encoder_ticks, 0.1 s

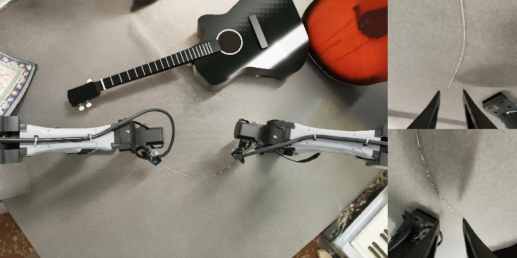R joints 79 66 34 -59 0 -52, 27 -254 48, 0 -1 -100, 74 67 -1, 37. L joints -86 84 47 -54 0 56, 19 177 49, 0 0 -100, -63 77 0, 37. Camera -3 9 825, 8 -4 -100, 1 -100 4
2950,2798,2438,1375,2051,1454,37,1073,3003,2588,1433,2050,2680,37

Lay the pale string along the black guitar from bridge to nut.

2896,2815,2412,1412,2051,1264,37,1091,3015,2555,1470,2049,2699,36
